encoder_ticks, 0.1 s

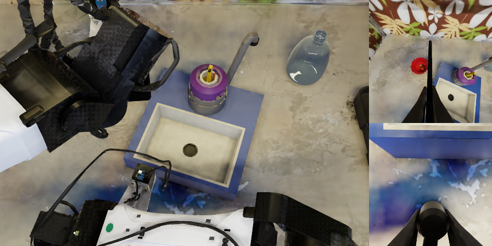R joints 76 128 96 -60 24 95, 158 85 18, 39 -13 -91, -31 -95 0, 45. L joints -44 88 81 -45 -36 -37, 353 103 241, 76 7 -65, 8 -100 -1, 10. Camera 4 0 696, 48 0 -88, 0 -100 0
2917,3499,3138,1367,2323,3127,45,1545,3051,2973,1537,1643,1633,10

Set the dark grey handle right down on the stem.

2915,3469,3149,1334,2324,3125,0,1545,3051,2973,1537,1643,1633,0
